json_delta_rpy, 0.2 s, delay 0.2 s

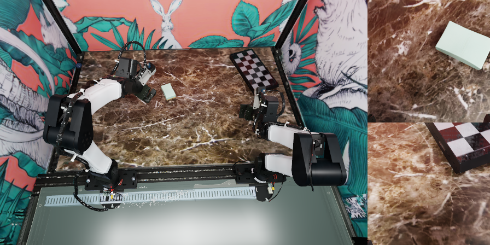R 299 -318 65, 80 -8 -60, -7 -100 3, 95. L 388 167 111, 54 -28 -80, -64 -76 -16, 96. Camera -182 27 844, 47 -3 -88, -5 -100 1

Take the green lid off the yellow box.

{"left": {"position": {"x": 9.4, "y": -18.4, "z": -0.8}, "rotation": {"roll": 1.2, "pitch": 2.8, "yaw": -5.2}}}
